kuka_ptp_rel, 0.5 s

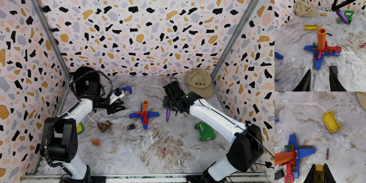R joints 33 91 77 -45 19 35, 363 -139 182, 59 -1 -80, -12 -99 -7, 13. L joints -6 96 65 -28 54 51, 358 128 166, 22 -85 -48, -96 -27 3, 32. Camera -139 70 867, 65 -3 -76, -2 -100 3

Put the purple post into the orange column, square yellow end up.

R: PTP_REL {A1 7.19, A2 2.29, A3 -2.13, A4 22.56, A5 11.97, A6 -11.19}
R: GRIP(0.0)
L: GRIP(31.9)
